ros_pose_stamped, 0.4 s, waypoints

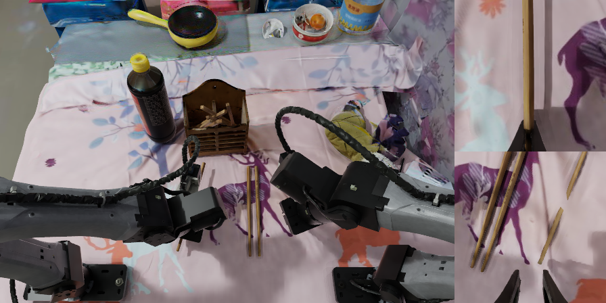R 132 -135 77, 24 15 -96, 38 -92 -5, 26. L 135 92 29, 37 -7 -93, -22 -97 -1, 6. Camera -89 -3 733, 48 1 -87, 1 -100 -1
right_pose: {position: {x: 0.1317, y: -0.1350, z: 0.0774}, orientation: {x: -0.972, y: -0.187, z: -0.132, w: 0.052}}
right_gripper: {position: 0.0259}
left_pose: {position: {x: 0.1347, y: 0.0921, z: 0.0294}, orientation: {x: 0.975, y: -0.112, z: 0.192, w: 0.015}}
left_gripper: {position: 0.0061}

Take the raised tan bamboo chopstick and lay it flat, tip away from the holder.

right_pose: {position: {x: 0.1416, y: -0.1556, z: 0.0475}, orientation: {x: -0.978, y: -0.020, z: -0.209, w: -0.005}}
right_gripper: {position: 0.0269}
left_pose: {position: {x: 0.1423, y: 0.1013, z: 0.0160}, orientation: {x: 0.979, y: 0.006, z: 0.206, w: -0.008}}
left_gripper: {position: 0.0000}
